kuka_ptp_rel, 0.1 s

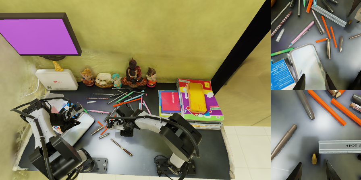R joints 50 96 51 -27 -16 -38, 177 57 30, -3 41 -91, 100 2 -2, 38. L joints 42 75 58 -79 32 99, 195 290 149, 30 -44 -85, -82 -58 1, 31. Camera -90 -41 906, 53 3 -84, 2 -100 -2

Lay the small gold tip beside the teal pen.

R: PTP_REL {A1 -0.02, A2 0.42, A3 -0.31, A4 0.78, A5 0.00, A6 -0.02}
R: GRIP(38.2)
L: GRIP(31.4)
